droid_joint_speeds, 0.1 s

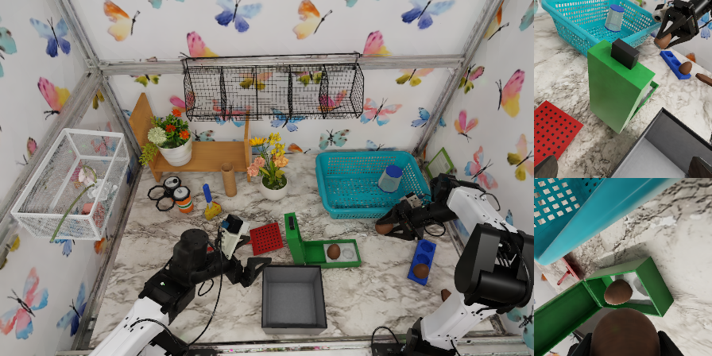R joints -15 98 73 -67 -42 15, 316 -284 126, 17 66 -73, -50 -59 -64, 41. L joints -30 47 30 -7 29 -6, 214 91 203, 46 -81 -36, -78 -56 28, 91. Camera -132 63 886, 65 -1 -76, -2 -100 -1

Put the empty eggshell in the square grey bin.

[0.10, -0.01, -0.09, 0.14, -0.27, 0.07, 0.60, 0.00, 0.00, 0.00, 0.00, 0.00, 0.00, 0.00]
